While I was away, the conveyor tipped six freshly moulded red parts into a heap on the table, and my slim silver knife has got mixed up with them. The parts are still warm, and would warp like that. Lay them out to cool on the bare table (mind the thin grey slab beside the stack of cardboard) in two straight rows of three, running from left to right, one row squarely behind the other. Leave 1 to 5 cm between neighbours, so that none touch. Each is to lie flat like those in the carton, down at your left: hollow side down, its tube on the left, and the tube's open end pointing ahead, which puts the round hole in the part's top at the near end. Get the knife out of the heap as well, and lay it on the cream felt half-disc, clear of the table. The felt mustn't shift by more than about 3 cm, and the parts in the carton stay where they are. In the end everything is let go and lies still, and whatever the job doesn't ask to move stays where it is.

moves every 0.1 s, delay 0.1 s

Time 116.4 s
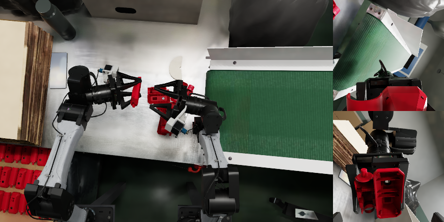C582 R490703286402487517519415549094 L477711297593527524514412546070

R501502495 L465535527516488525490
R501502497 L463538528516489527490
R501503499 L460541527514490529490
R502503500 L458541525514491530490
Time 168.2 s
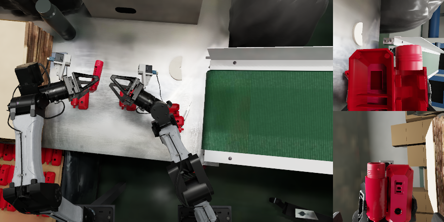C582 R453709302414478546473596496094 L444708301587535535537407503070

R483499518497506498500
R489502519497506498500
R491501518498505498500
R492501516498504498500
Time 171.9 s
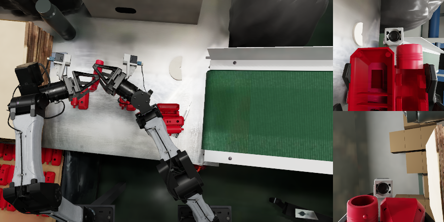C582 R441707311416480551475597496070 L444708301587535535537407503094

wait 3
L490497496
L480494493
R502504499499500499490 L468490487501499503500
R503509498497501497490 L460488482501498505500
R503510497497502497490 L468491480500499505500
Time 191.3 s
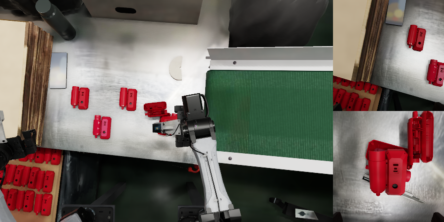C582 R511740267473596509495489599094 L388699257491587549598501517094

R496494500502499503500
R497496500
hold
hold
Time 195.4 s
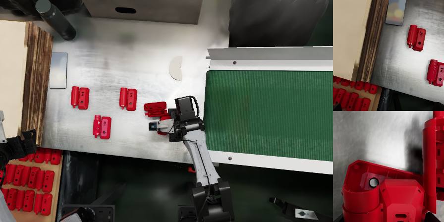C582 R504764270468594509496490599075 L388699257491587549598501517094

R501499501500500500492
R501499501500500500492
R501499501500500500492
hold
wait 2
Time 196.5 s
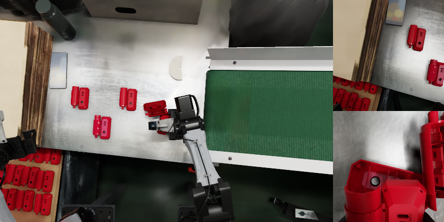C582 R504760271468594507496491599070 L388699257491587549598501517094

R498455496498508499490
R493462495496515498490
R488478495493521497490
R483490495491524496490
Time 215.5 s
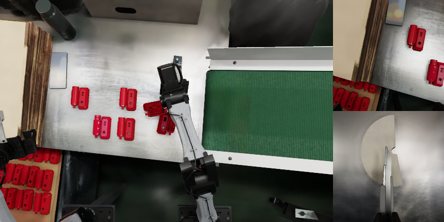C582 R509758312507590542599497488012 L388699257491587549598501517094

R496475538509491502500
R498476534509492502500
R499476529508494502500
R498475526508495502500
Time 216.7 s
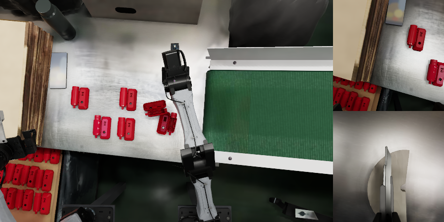C582 R509760324501591542600498503012 L388699257491587549598501517094

R499472516510499502500
R499472516510499502500
R499472516510500502500
R499473516509500502500
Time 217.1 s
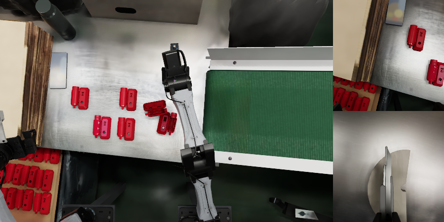C582 R509759324501590543600497504012 L388699257491587549598501517094

R499474514509500502500
R499479511507500502500
R499487504504500501500
R499490501
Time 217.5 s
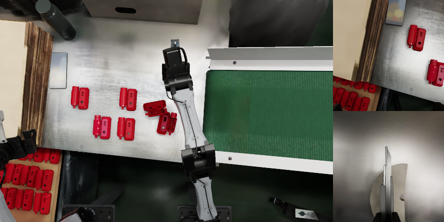C582 R509756328499588548600499503012 L388699257491587549598501517094

R499490500
R499492499
R499495499
hold
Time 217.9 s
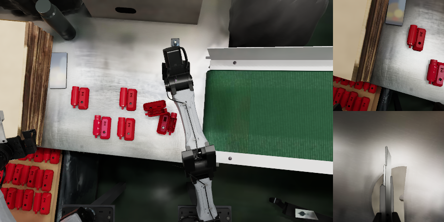C582 R509753329499587550600499503012 L388699257491587549598501517094

R500504498
R500506498
R500506498
R500505498
R500505498
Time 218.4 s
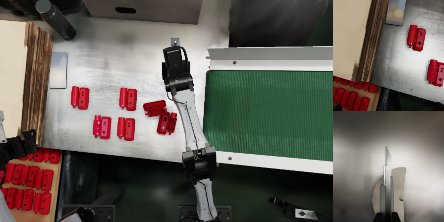C582 R509752329499586550600499503012 L388699257491587549598501517094

R500504498
R500503499
R500502500
hold
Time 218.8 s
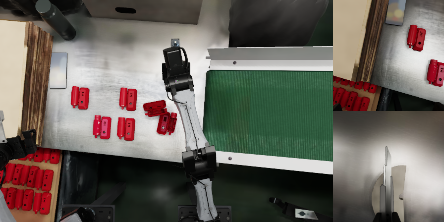C582 R509753328499587550600499503012 L388699257491587549598501517094

hold
R499507505
R497513509
R497521514
R496529515
R497536513
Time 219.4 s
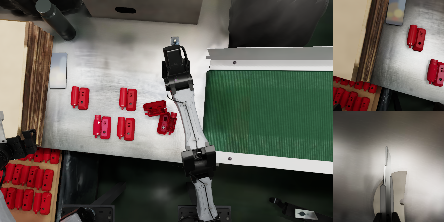C582 R508753331499585552600500503012 L388699257491587549598501517094

R498532508497500500500
R499526507
R499520506
R498519507
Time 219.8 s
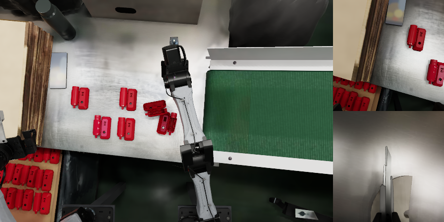C582 R508759332499587550600499503012 L388699257491587549598501517094

R498520507
R498522505
R498523504
R499523504
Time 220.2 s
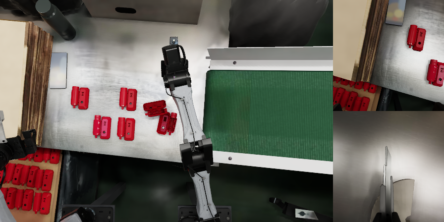C582 R507761333499586550600499503012 L388699257491587549598501517094

R499522503
R500523500
R500524499497500499500
R500524498496500499500
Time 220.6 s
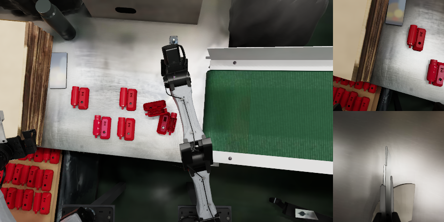C582 R507761335498585552600500503012 L388699257491587549598501517094

R500524498496500499500
R500523498496500499500
R501518499
R500507500
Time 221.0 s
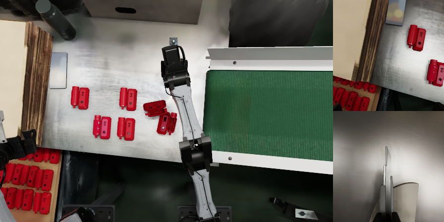C582 R507767334499587549600499503012 L388699257491587549598501517094

hold
hold
hold
hold
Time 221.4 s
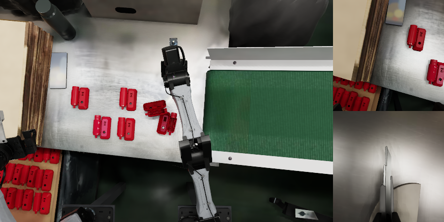C582 R507767334499587550600499503012 L388699257491587549598501517094

R500501499500500500525
R500501499500500500525
R500501499500500500515
hold
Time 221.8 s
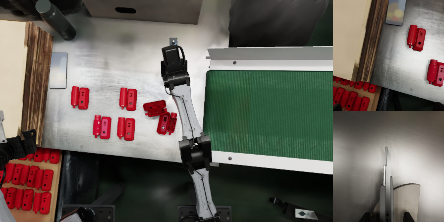C582 R507767335499587550600499503036 L388699257491587549598501517094

hold
hold
hold
hold
R501490495
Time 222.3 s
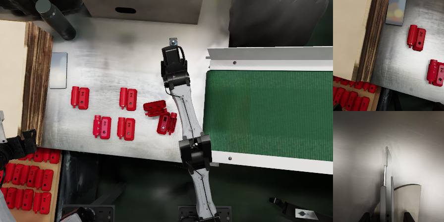C582 R507767335499586550600500504036 L388699257491587549598501517094

R501480491
R499465483498501500500
R496452475
R492447468498503501540
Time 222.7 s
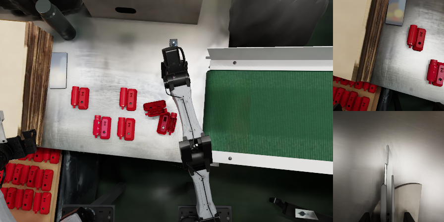C582 R508765331499588547600499503036 L388699257491587549598501517094

R484447465500504502540
R479452463500505502539
R480462460499506502520
R484469459499507501510
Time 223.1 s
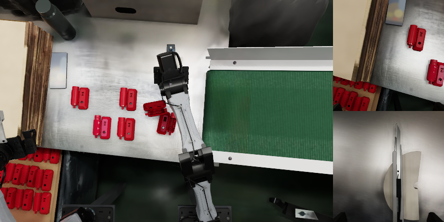C582 R502754319498590544600501502094 L388699257491587549598501517094

R488472458498508501500
R493473471500507501500
R495473471501507501500
R496475467501507500500
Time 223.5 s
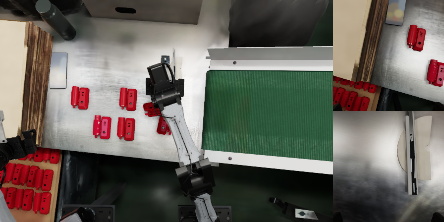C582 R498751308499592540600503497094 L388699257491587549598501517094

R495475459500507500500
R494474471502506500500
R496475470503506500500
R500479466502507500500
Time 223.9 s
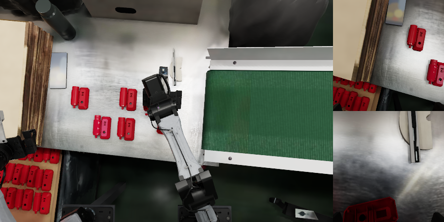C582 R496749296500593537600503494094 L388699257491587549598501517094

R502482458500508499500
R499480471502506500500
R501480471503506500500
R504484466502507499500
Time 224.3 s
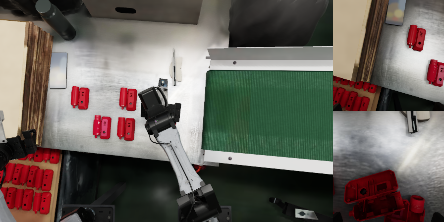C582 R496747285501594535599503490094 L388699257491587549598501517094

R506487458501507499500
R503485470502506499500
R505486474503506499500
R507488477503506499500
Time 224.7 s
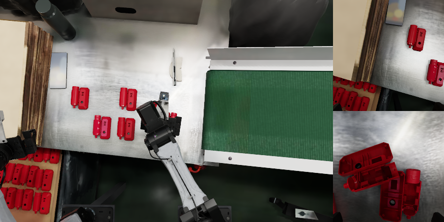C582 R496747273503594533599502486094 L388699257491587549598501517094

R509491475502505498500
R506489479503505499500
R505488484503504499500
R505489488503504499500
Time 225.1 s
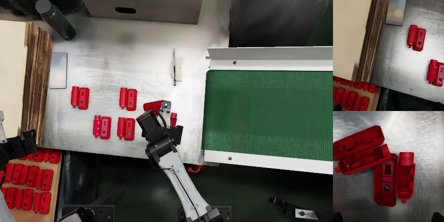C582 R498747265504595532599502483094 L388699257491587549598501517094

R505489490503504498500
R506490491503503498500
R505490490502503498500
R506490490502503498500
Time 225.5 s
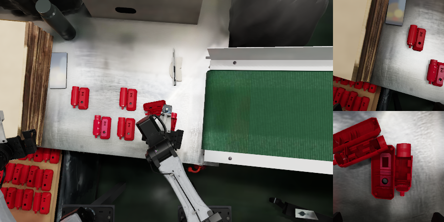C582 R498747262505595532598501481094 L388699257491587549598501517094

R506490490502503498500
R506491491502502498500
R505490494503502498500
R504490497503502498500
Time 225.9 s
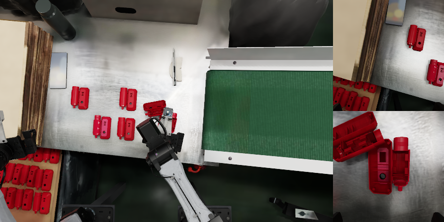C582 R499747261505595531598501480094 L388699257491587549598501517094

R504490498503501498500
R504490498503501498500
R504490498503501498500
R504491499
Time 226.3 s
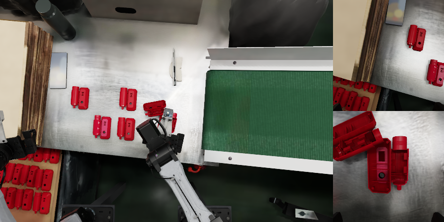C582 R499746260505594533598501480094 L388699257491587549598501517094

R503494499
R502498499
hold
hold
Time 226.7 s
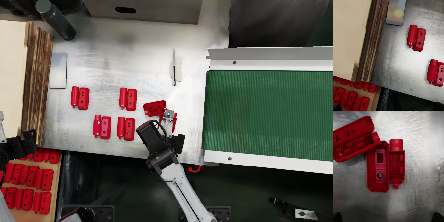C582 R500745260507594534598500479094 L388699257491587549598501517094

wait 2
R498509504
R498518507
R499533509500499499500
R499544512
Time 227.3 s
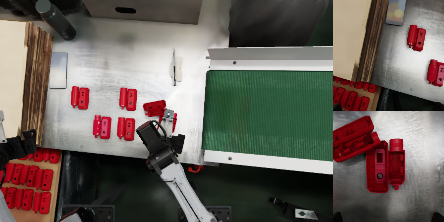C582 R500746260507594535598501479094 L388699257491587549598501517094

R499540512
R499534514
R498527516503498501500
R500522514502498500500
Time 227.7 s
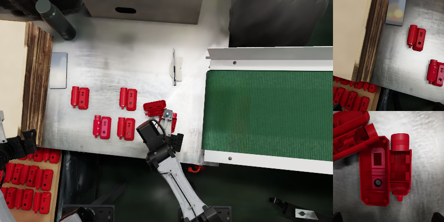C582 R499757262507594534598500480094 L388699257491587549598501517094

R502523512
R503522512
R504522511
R505521509
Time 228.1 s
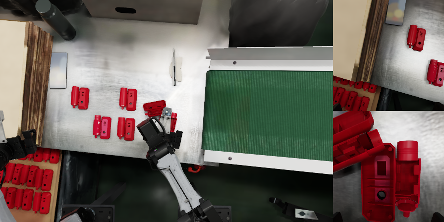C582 R499762264507593535598500480094 L388699257491587549598501517094

R505519507
R504518507
R504519506
R505520506
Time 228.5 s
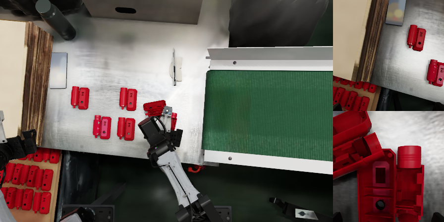C582 R499765266507593536598500480094 L388699257491587549598501517094

R505518504
R504515503
R504512503
R503511502
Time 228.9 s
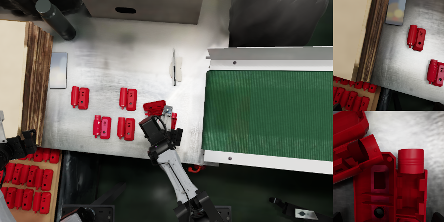C582 R499766267507593536598500480094 L388699257491587549598501517094

R504512501
R504512501
R504510500
R502506500
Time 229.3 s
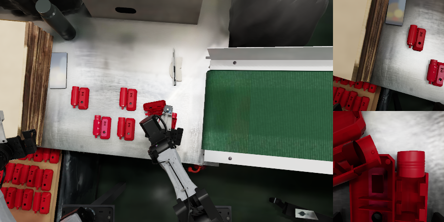C582 R500769267508593535598499480094 L388699257491587549598501517094

hold
hold
hold
hold
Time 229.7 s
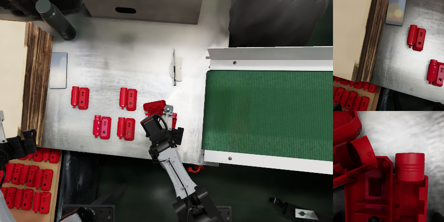C582 R500769267508593535598499481094 L388699257491587549598501517094

hold
R499500499500500501468
R499500499500500501468
R500500500500500500482
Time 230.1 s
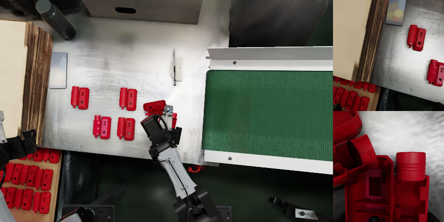C582 R500769267508593535598499481071 L388699257491587549598501517094

R500500500500500500492
R500500500500500500492
R500500500500500500492
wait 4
R497499492 L502500507502499497500
R495497485 L505501513504499495500
R493496476 L512503526509497491500
R492495470 L518505537513496487500
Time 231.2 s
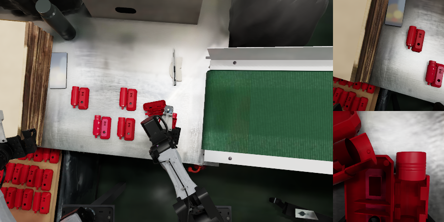C582 R500769266507593536598500481071 L388699258492586551598498519094

R492484470 L524507544515496482500
R494474474 L527503547517496480500
R497474483 L519499537514497485500
R496465487502504503490 L520498535514497484500
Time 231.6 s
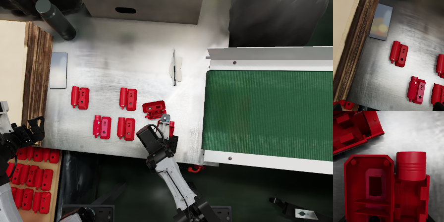C582 R498767258507594533598499483071 L394702268502580560596482522094

R495458488502505504490 L523498534514498483500
R494460490502504504490 L522499530511499485500
R488464498504506511490 L527497531512500483500
R485473504504509517490 L530495533513500480500
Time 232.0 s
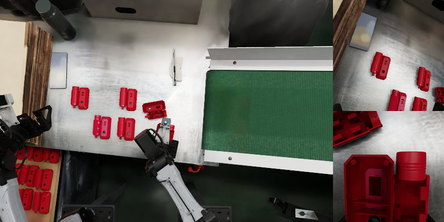C582 R497758254505594534598503479071 L401702277512571569591465521094

R483479509504511523490 L536498533513501477500
R481482513505512526490 L540497532512502475500
R481481517506512528490 L542494530512504474500
R479480518506511529490 L543492527511505474500
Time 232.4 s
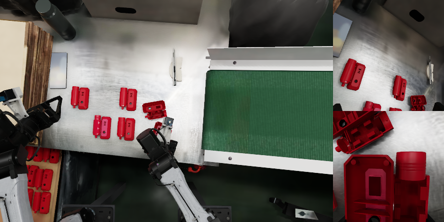C582 R494756255492593535594519471071 L410704284525562575582446517094

R477476520507510530490 L544493523510506473500
R477472521508510531490 L545493519508507473500
R478468522508509532490 L546492514507508473500
R478465522509508532490 L547491510506510474500
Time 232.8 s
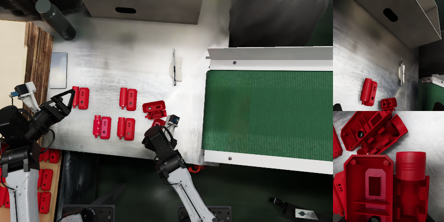C582 R490754259473588538582542462071 L423705289542548577567426510094

R479461522509507532490 L547491505505511474500
R480458521509506533490 L547491501504512475500
R482453519510504533490 L546492496502514475500
R484450518511503533490 L546492493501515476500
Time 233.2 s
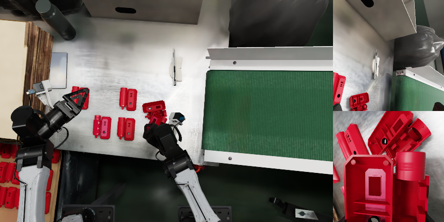C582 R487749264455577544565563456071 L436705290559534573547412503094

R485446515511501533490 L545492488500516477500
R486442514512499533490 L545493484499517478500
R489439510512497533490 L544494478497518479500
R491436506513495533490 L543494475496519480500
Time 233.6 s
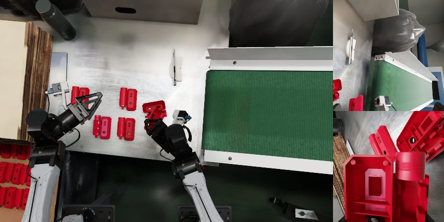C582 R486741267437560550542580457071 L449706286575521563526404501094

R494434500514493532490 L541496471495520482500
R496431496515491532490 L539497468495521483500
R495443495513492524490 L527496476497515488500
R497442490514490522490 L524497473496516489500
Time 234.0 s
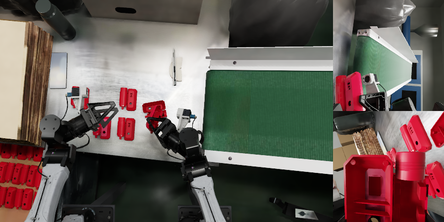C582 R487728268422535551517591463071 L463707277589510545508400506094

R499443485515488521490 L523497472496516490500
R502448485514489518490 L521500474496514492500
R502451482514489515490 L519502475496514494500
R500455481513489513490 L515501478497512495500
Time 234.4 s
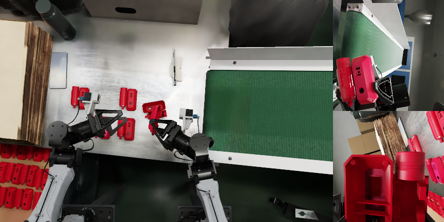C582 R488719265414519547504595469070 L468706271594504534500401511094

R501460480513489511490 L513501480497510496500
R501464482512490509490 L512503481497509497500
R501467483511491508490 L510503484498508497500
R500471486510493506490 L507502488499506498500
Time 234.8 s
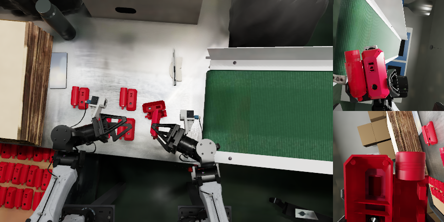C582 R489714262409509541497596474070 L472707266597502526498401515094

R500473487510494505490 L506501490500505498500
R501475487509495504490 L506502491500505499500
R502477487509495504490 L507504490499505499500
R502477487509495503490 L507505490498505499500
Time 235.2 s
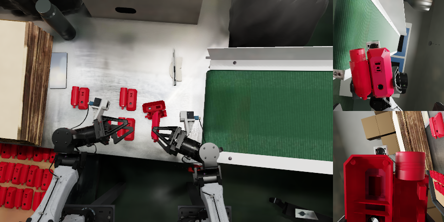C582 R490711259408504538495597476070 L473706264597500522497401515094

R501479489509495503490 L506505491498505499500
R500480491508496502490 L504504493499504499500
R499483492507497502490 L503503495
R499484494507498501490 L503503496
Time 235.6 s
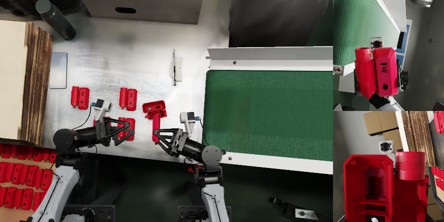C582 R490710258406502535494597478070 L473707262598500520496402517094

R500485494507499501490 L503503497
R500484495507499501490 L503504497
R500487496506499501490 L502504497
R500492498504499501490 L501502498
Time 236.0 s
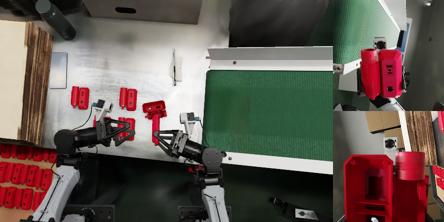C582 R490707257406500535493598481070 L474707262598500519496402517094

R500497500
hold
hold
hold
